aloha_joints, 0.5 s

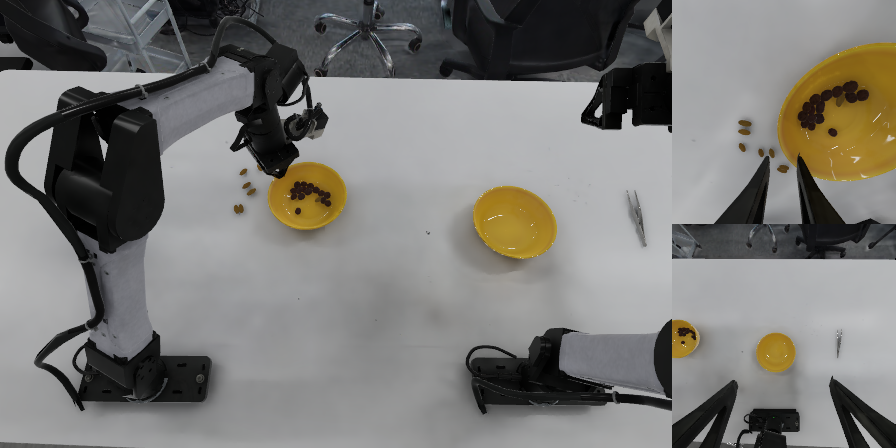R joints -14 78 99 -85 -7 -12, 276 -356 322, 47 1 -88, 0 -100 -1, 92. L joints -27 120 96 -62 0 29, 373 123 74, 6 -3 -100, -82 -57 -4, 25. Camera -81 2 715, 46 1 -89, 1 -100 -1
[-0.465, 2.097, 1.678, -1.088, 0.008, 0.500, 0.27, -0.245, 1.356, 1.735, -1.478, -0.121, -0.205, 1.00]

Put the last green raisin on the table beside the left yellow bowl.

[-0.632, 2.145, 1.749, -1.117, 0.014, 0.483, 0.28, -0.245, 1.356, 1.735, -1.478, -0.121, -0.205, 1.00]
